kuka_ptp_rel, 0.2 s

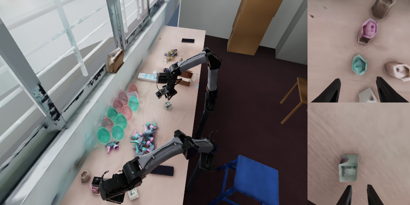R joints 21 102 77 -57 0 -28, 328 -99 91, 10 6 -99, 75 -66 4, 26. L joints 45 138 133 -57 18 32, 439 606 126, 52 10 -85, 16 -99 -1, 60. Camera 195 756 949, 19 -66 -73, -96 -27 0

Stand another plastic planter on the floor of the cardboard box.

R: GRIP(25.9)
L: PTP_REL {A1 -0.12, A2 0.07, A3 0.17, A4 -0.20, A5 -0.23, A6 -0.36}
L: GRIP(60.1)
